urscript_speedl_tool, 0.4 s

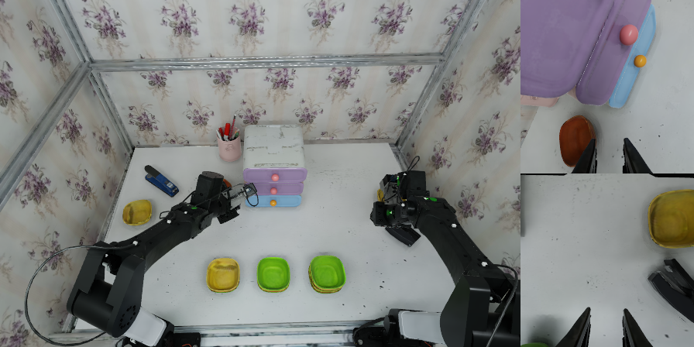R 361 754 453, -8 89 46, 99 11 -4, 33. L -77 745 511, 39 65 65, 44 49 -75, 26. Camera 877, 0 77 64, 100 0 0

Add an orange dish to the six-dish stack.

speedl(in_tool([0.071, 0.044, 0.081, -0.27, 0.17, -0.36]), a=5) # right
rq_move(158) # right
speedl(in_tool([-0.053, -0.097, 0.042, 0.06, 0.07, -0.32]), a=5) # left
rq_move(168) # left
